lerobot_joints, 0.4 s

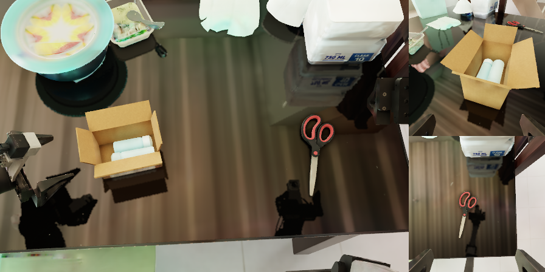R joints -14 77 99 -85 -5 -11, 273 -359 301, 45 -1 -89, -4 -100 0, 91. L joints 19 78 32 -20 67 64, 272 248 109, 46 -81 -37, -87 -49 -1, 91. Camera -4 -4 858, 38 -5 -92, -6 -100 4
{"right_j1.pos": -14.0, "right_j2.pos": 76.8, "right_j3.pos": 98.8, "right_j4.pos": -85.1, "right_j5.pos": -5.0, "right_j6.pos": -10.7, "right_grip.pos": 99, "left_j1.pos": 19.4, "left_j2.pos": 77.5, "left_j3.pos": 32.1, "left_j4.pos": -19.5, "left_j5.pos": 66.6, "left_j6.pos": 64.3, "left_grip.pos": 99}

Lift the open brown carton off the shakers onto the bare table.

{"right_j1.pos": -14.0, "right_j2.pos": 76.8, "right_j3.pos": 98.8, "right_j4.pos": -85.1, "right_j5.pos": -5.0, "right_j6.pos": -10.7, "right_grip.pos": 100, "left_j1.pos": 19.0, "left_j2.pos": 87.0, "left_j3.pos": 30.5, "left_j4.pos": -10.8, "left_j5.pos": 74.1, "left_j6.pos": 70.6, "left_grip.pos": 100}
